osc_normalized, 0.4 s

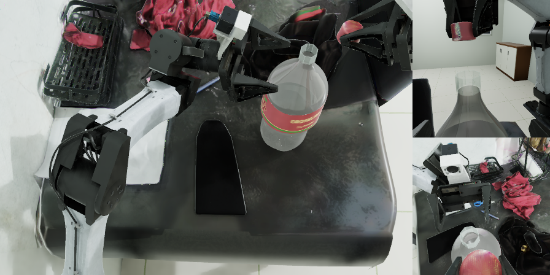R 383 -157 389, 33 82 -47, 92 -40 -5, 34. L 386 -54 302, -26 -96 11, -97 26 -1, 93. Camera -13 18 870, 42 7 -91, 3 -100 -7

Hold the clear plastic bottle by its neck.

[0.000, 0.050, -0.045, -0.093, -0.063, 0.055, 0.50, 0.042, -0.017, -0.015, 0.000, -0.007, -0.030, -0.98]
